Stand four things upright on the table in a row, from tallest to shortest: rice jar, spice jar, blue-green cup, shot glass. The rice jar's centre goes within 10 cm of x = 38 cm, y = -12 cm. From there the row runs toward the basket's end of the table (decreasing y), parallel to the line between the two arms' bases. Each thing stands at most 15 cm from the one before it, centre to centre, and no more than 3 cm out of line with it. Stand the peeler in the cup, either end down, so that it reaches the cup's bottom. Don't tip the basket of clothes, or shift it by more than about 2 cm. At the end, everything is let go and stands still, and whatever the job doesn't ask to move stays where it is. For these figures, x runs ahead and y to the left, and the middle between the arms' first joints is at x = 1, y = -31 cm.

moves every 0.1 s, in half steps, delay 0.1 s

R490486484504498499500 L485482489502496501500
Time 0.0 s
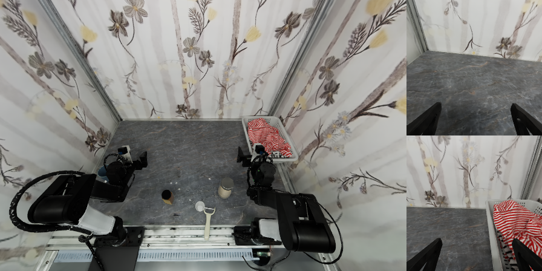C550 R558655357492504600600500508095 L406671359504521598599489498095

R482470469508494498500 L472466478507490502500
R474464451504492499500 L454458464501484506500
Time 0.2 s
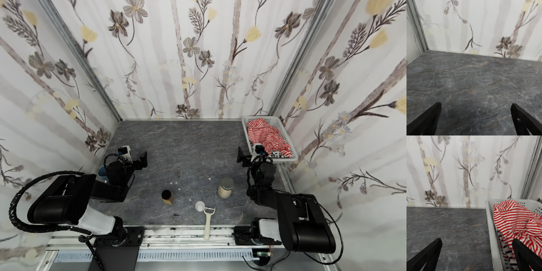C550 R558654357492503600600500508095 L406670358503521598599489499095

R468468442497490497500 L442458454496480507500
R464484445485490497500 L432472455481476509500
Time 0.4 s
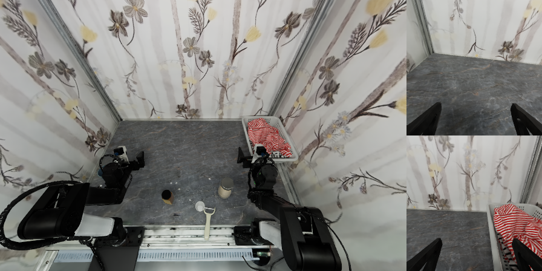C550 R557648353490499600600499510095 L403665356499518598599490502095

R466506451472490496500 L426492456469474509500
R466528453460490495500 L422522451452472505500
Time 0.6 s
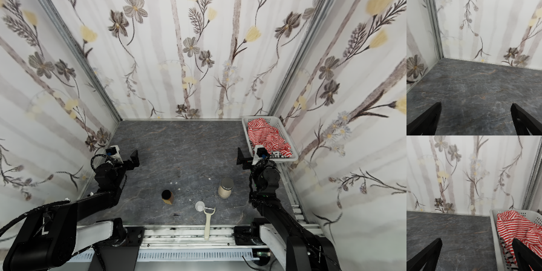C550 R553643348487497599599498513095 L397660352492518598599492509095

R468530454455492492500 L418530448445470503500
R469532448452490489500 L416538432438468500500
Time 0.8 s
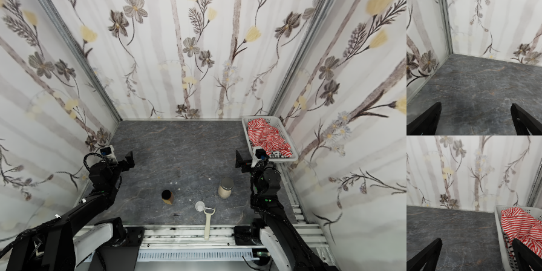C550 R550642344483503598598498517095 L390660350484526595598494518095

R468538442448490488500 L414544418433466495500
R465544430441488483500 L426554396429464486500
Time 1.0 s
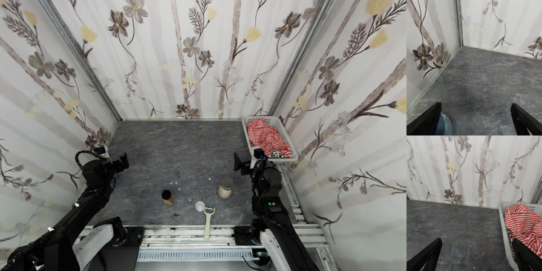C550 R547641340479511597598498521095 L383661345476538589596496527095

R460544419438484482500 L440560379427466478500
R460548401435478477500 L465558379435472478500
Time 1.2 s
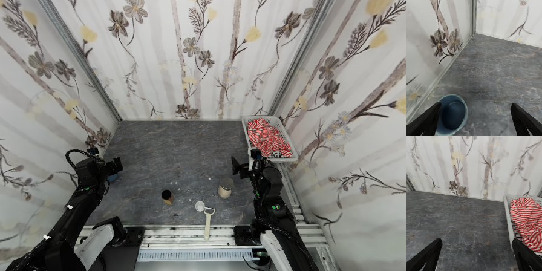C550 R543642335474523594596498527095 L376663339469552580593498538095

R462554384431474471500 L481552385445476478500
R471580361426468466500 L498534422464488486500
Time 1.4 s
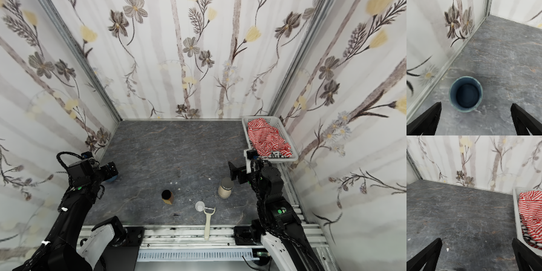C550 R538642329468535588594498534095 L372668330466565568589499546095

R483606342423464463500 L503514454478494493500
R508610352434472464500 L504498481489500498500
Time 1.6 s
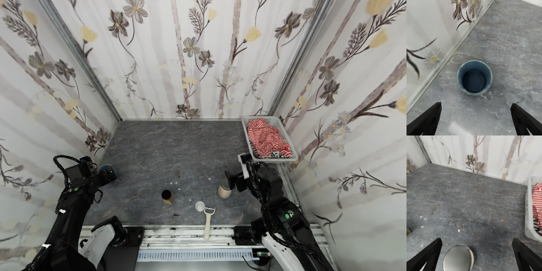C550 R534645319462551578589498545095 L372672324466573560587500550095

R523598371445478468500 L500488492
R528560419466492477500 L496482499
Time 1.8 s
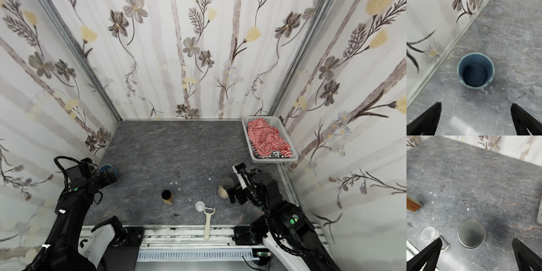C550 R532653308460565564584499554095 L373673323467575557587500550095

R524530455480498486500 L496480501
R516510480492502494500 L496482501
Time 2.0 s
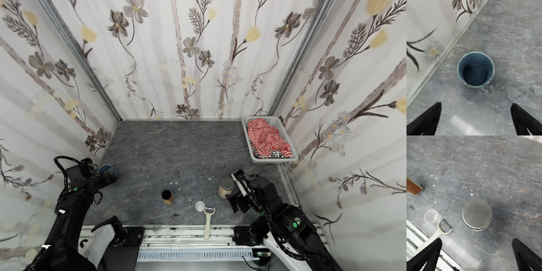C550 R534658302462573556582499557095 L373672322467575557587500549095

R512500491 L498490500
R507496494
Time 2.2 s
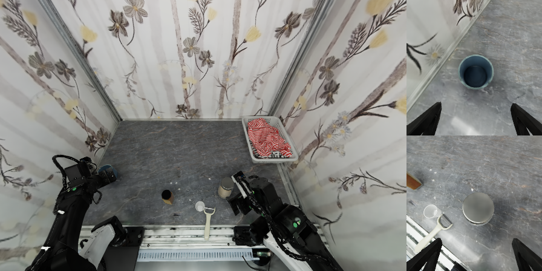C550 R535659300463575554582499557095 L372671323467575558587501549095

R507494496
R506494499
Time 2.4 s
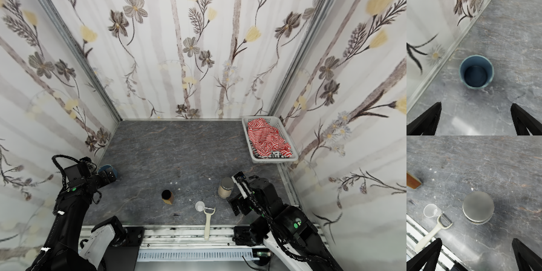C550 R535659300463575554582499557095 L372671323466575558587501549095

R504496501
hold
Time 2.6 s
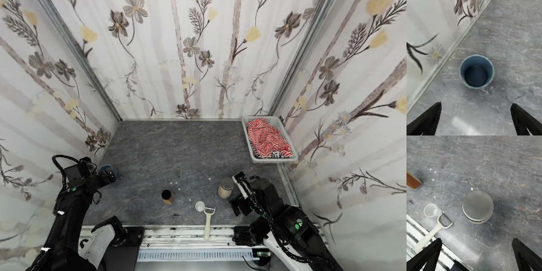C550 R535659300463575554582499557095 L372671322466575557587501549095

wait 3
R485512522505500503500 L488504528507502504500
R471524544512500505500 L476508553514502509500
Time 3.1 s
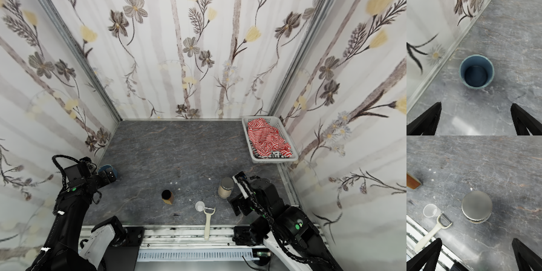C550 R536658300463575555582499557095 L372671323466575557587501549095

R461548561512500505500 L466536566512502507500
R455564570507500504500 L466560566510502506500
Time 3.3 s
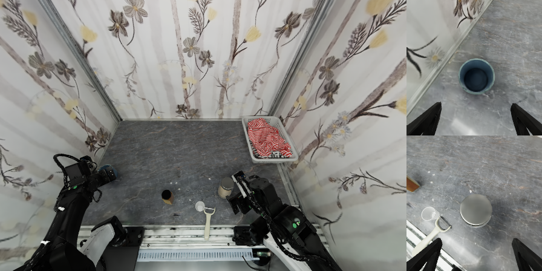C550 R534661303463574557583498556095 L370672326466574558587501549095

R454566566505498505500 L470574556505502503500
R457562560505498505500 L473572550505502503500
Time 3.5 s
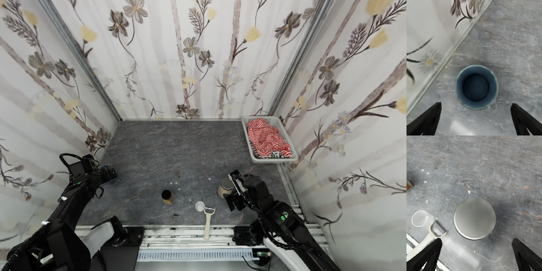C550 R532667307464575556583498556095 L368678330466575558587501549095

R464548546507498504500 L476550545507502504500
R470538536505496505500 L480538538507500504500
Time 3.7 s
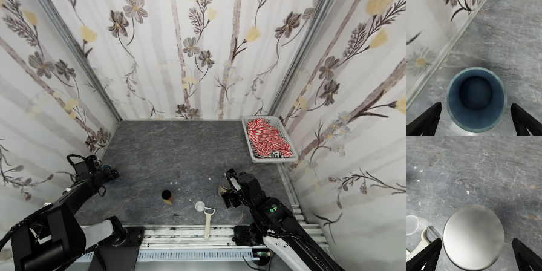C550 R530673310465576555583498556095 L366685333467576556587501549095

R479526524503498505500 L488526526505500503500
R485524514500498502500 L493522514
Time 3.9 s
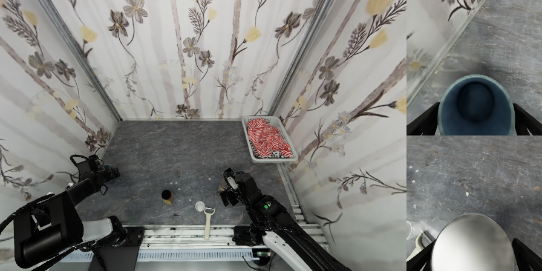C550 R529676312465576555583498556095 L365688336467576557587502549095

R487518505500496502460 L496512509502500501460
R490518502500496502460 L496508509504500501460
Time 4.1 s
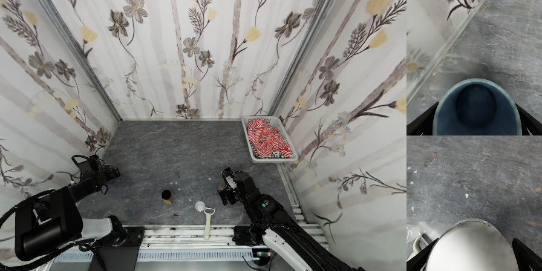C550 R528677314465576555583498556086 L364689337467575557587502549087

R492516500500498502460 L499508504502500501460
R493516498498498500460 L499508502502500500460
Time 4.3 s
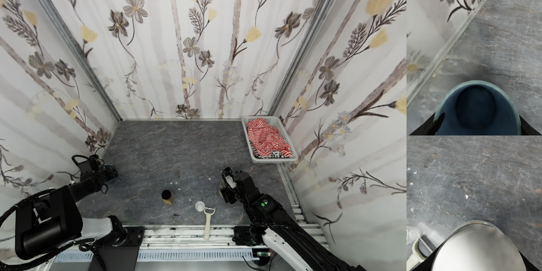C550 R528677314465575556583498556068 L364689337466575557587502549072

R495494495498498500460 L500490500502500500460
R497474495499498502460 L500472500501498498460
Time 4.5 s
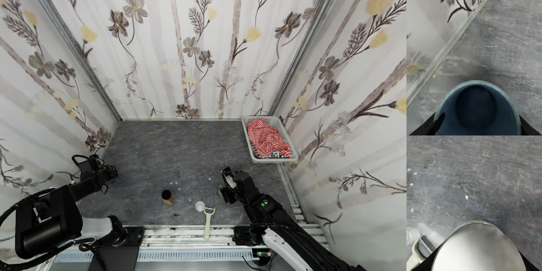C550 R528677314465575556583498556068 L364689337466575557587502549072

R495446497 L499444504504498499490
R490424502503498503490 L495416512509498502490
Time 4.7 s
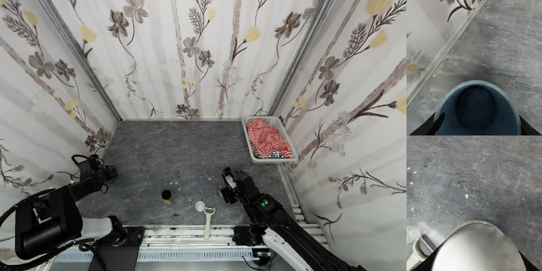C550 R528676314466576555583498556068 L364688337467575557587502549072

R490428500503498503490 L498422507506498501490
R497450495498498500490 L505448495499498496490
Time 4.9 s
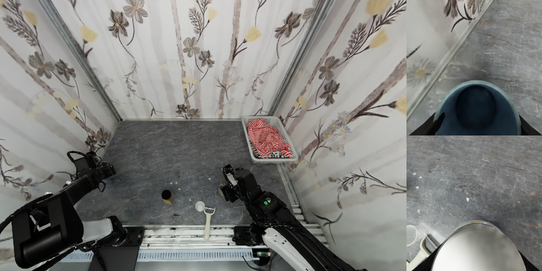C550 R527670315465575556583498556068 L363681339465573559587502549072

R500480490 L509482486494500493490
R500494490 L511500485494500493490
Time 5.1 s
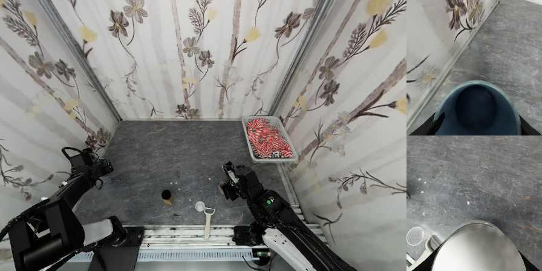C550 R527666314465575556583498555068 L363676339465573559587502549072

R497500495 L508502492
R494498499 L504494499
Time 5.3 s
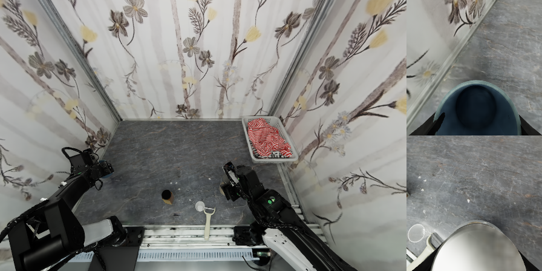C550 R528666314465576555583498555068 L363677337466575557587502549072

R492494502 L503490503
R493492504 L501490504
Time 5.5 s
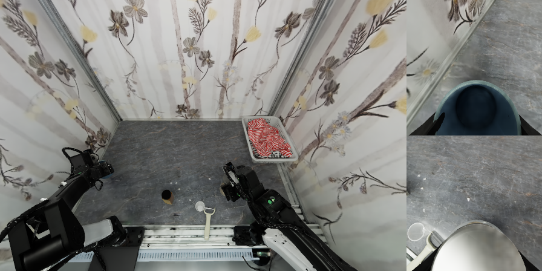C550 R528666313466577554583498555068 L364678337466576556587502549072

R493492504 L501490504
R493492504 L501492504
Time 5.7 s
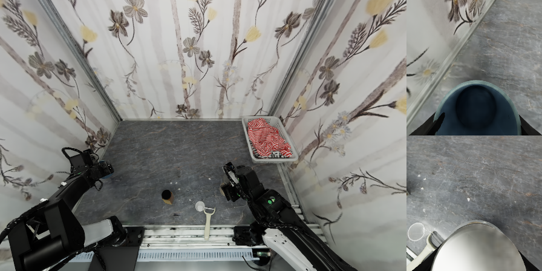C550 R528666313466577554583498555068 L364677337466575557587502549072

R492494502 L501496504
R495494503
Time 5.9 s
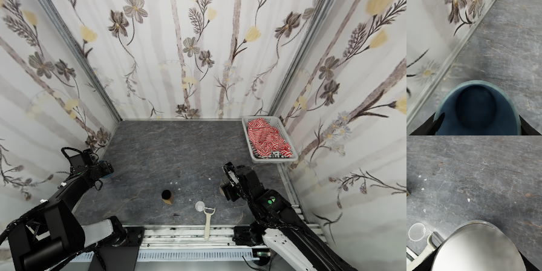C550 R528665313465577554583498556068 L364677337466575557587502549072

R497496503
R497496505
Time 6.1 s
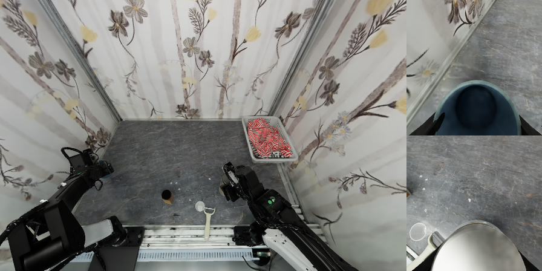C550 R527665313465576554583498556068 L364677337467575557587501549072

R499496502
hold
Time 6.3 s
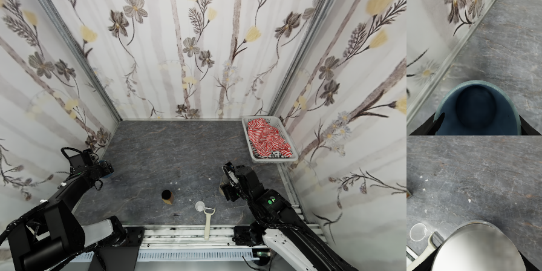C550 R527665313465576554583498556068 L364677337467575557587501549072

hold
hold
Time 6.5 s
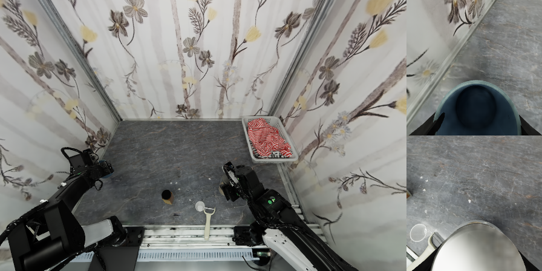C550 R527665313464576555583498556068 L364677337467575557587501549072

R468490520507492504490
R438478540513486509490
R390480557513476509490
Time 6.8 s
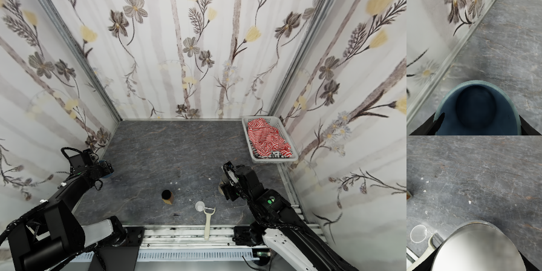C550 R525665315463575555582498557068 L364677337467575557587501549072

R359484565513470509490
R339490567510470508490
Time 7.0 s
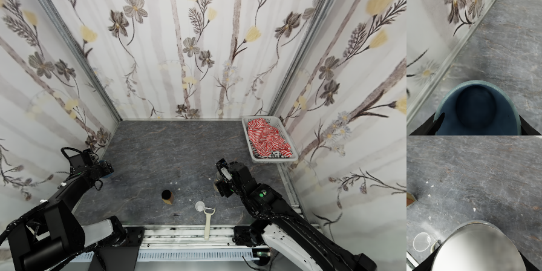C550 R517665319460575552578498562068 L364677337467575558587501549072

R335496566508472506490
R333490569508476506490
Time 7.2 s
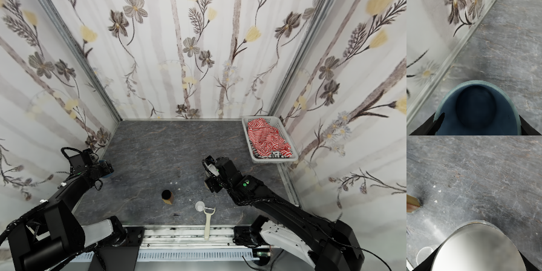C550 R505667323456576548572498569068 L364676337467574558587501549072

R335490566505480505490
R334492564505482505490
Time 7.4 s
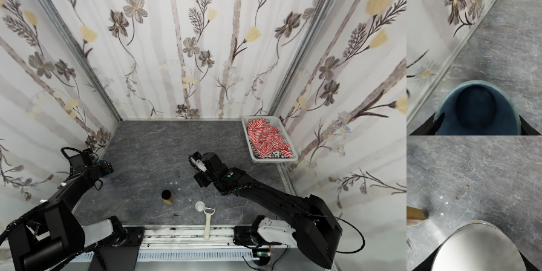C550 R491667329453576545568498574068 L364676338466574558587501549072

R338492561503484503490
R342496560500486502490
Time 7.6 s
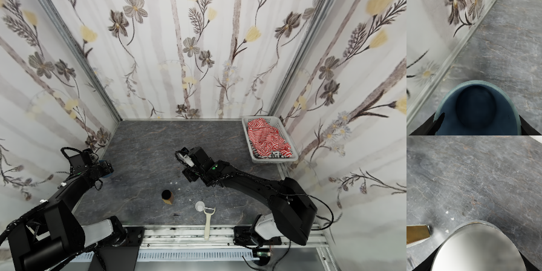C550 R477667335450575543564498577068 L364676338466574558587501549072

R345500558500488498490
R361514548497488495490
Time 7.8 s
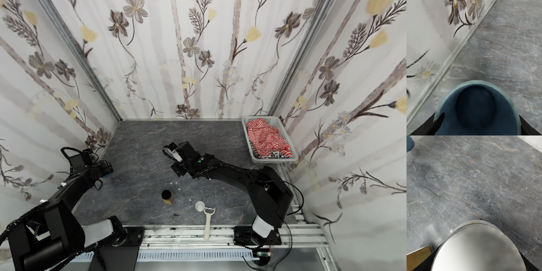C550 R463666342447573543561498579068 L364676338466574558587501549072

R377530536494490491490
R419546521494492491490
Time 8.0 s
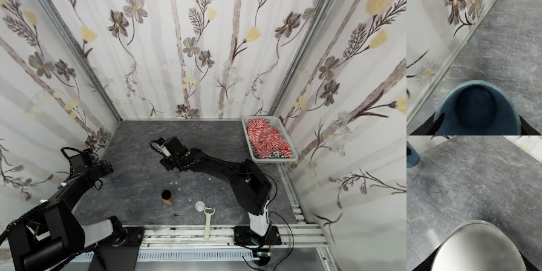C550 R449665347445572542559498581068 L364676338466574558587501549072

R449556512497494495490
R490570494494496491490
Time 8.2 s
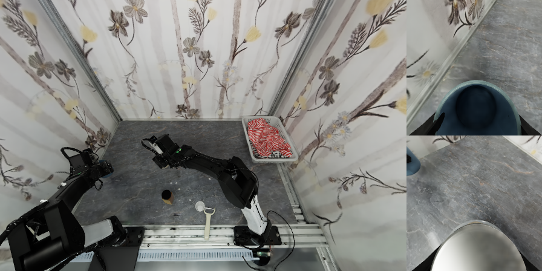C550 R441667350444572541558498582068 L364676338466574558587501549072

R505576486494498491490
R509564486496498493490
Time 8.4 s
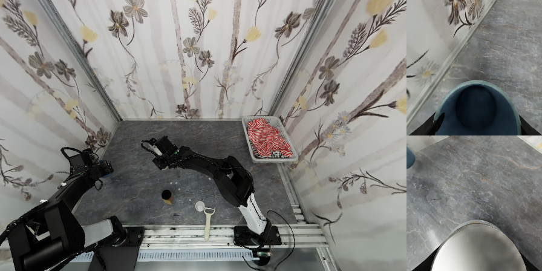C550 R441672351445574540557498582068 L364676338466574558587501549072

R510560483496498491490
R507540486494498493528
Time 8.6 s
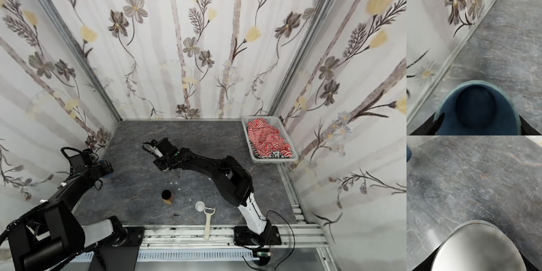C550 R441675350446574539557498582068 L364676338466574558587501549072

R504522489497498495528
R504516489497498497525
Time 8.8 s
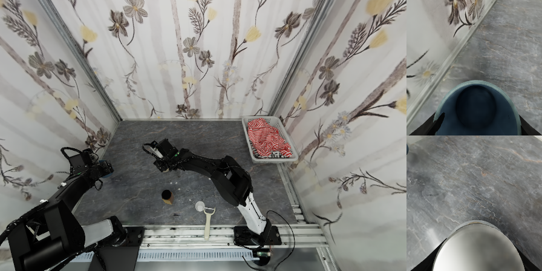C550 R441676350446575539557498582082 L364676338466574558587501549072

R505520488497498495500
R507520488495498495500
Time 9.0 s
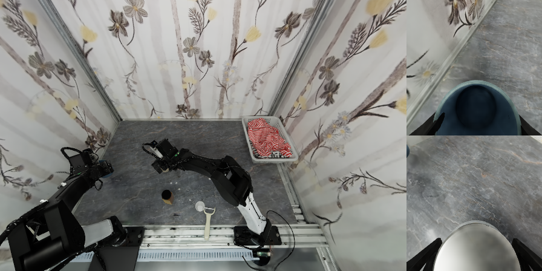C550 R441676350446574539557498582094 L364676338466574558587501549073

R507522488494498493500
R509522487494498493500
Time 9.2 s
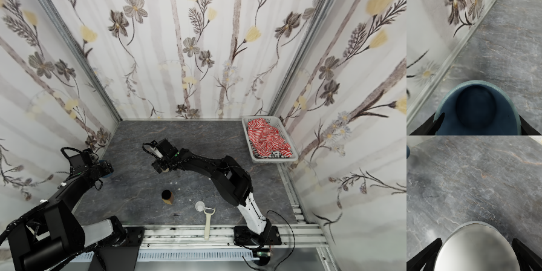C550 R441676350445574539557498582094 L364676338466574558587501549073

R509522487494500493500
R509522487494500493500
R509520487496500493500
R510520489496500493500
R508518492497500495500
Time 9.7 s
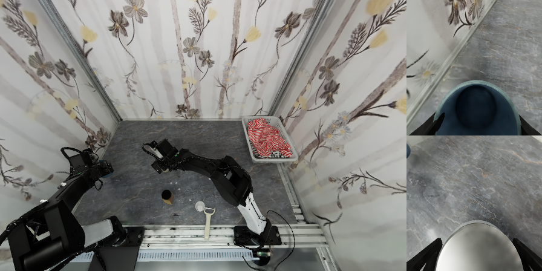C550 R441676350446574539557499582094 L364676338466574558587501549073

R507516494
R505512497
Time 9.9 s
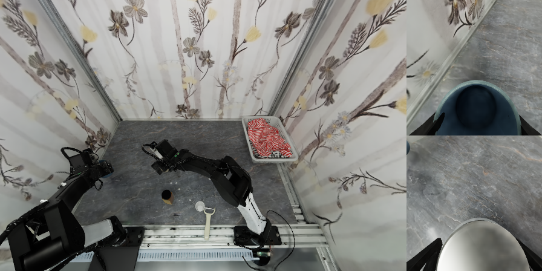C550 R441677349447575538557499582094 L364676338466574558587501549073

R502506500
hold
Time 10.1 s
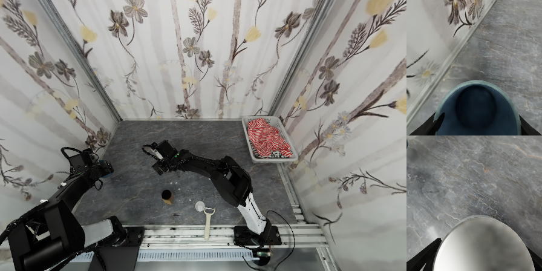C550 R441678349447576538557499582094 L364676338466574558587501549073

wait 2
R504448499506500507500 L520478506503508503490
R509394496509498512500 L542456511506516507490
R523370484509498510500 L582426507508528506490
